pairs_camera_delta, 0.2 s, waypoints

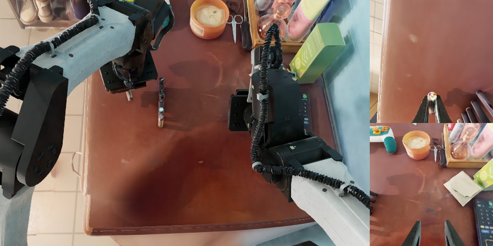R 122 -55 699, -6 -45 89, 100 0 6, 31. L -122 -80 779, -17 28 94, 93 -26 25, 10. Camera 732, 7 -39 -92

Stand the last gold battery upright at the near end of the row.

R: rotation rx=-0.1 ry=+0.0 rz=+0.0 grip=-1 | L: position x=+9 y=-21 z=-51 rotation rx=+18.1 ry=-2.3 rz=+3.0 grip=-10
